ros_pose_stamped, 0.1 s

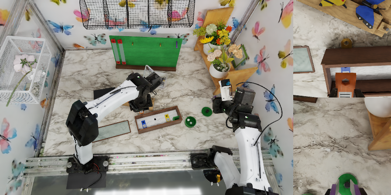R 259 -325 175, 70 6 -71, 8 -100 0, 30. L 240 37 121, -1 0 -100, 17 -99 0, 19. Camera -91 16 901, 45 -1 -89, -3 -100 0
right_pose: {position: {x: 0.2595, y: -0.3250, z: 0.1751}, orientation: {x: -0.924, y: -0.039, z: -0.381, w: 0.017}}
right_gripper: {position: 0.0304}
left_pose: {position: {x: 0.2396, y: 0.0369, z: 0.1213}, orientation: {x: 0.996, y: 0.084, z: -0.007, w: 0.001}}
left_gripper: {position: 0.0193}

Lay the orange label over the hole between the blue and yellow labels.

right_pose: {position: {x: 0.2595, y: -0.3249, z: 0.1751}, orientation: {x: -0.924, y: -0.039, z: -0.381, w: 0.017}}
right_gripper: {position: 0.0289}
left_pose: {position: {x: 0.2247, y: 0.0022, z: 0.1268}, orientation: {x: 0.994, y: 0.106, z: -0.005, w: 0.009}}
left_gripper: {position: 0.0152}
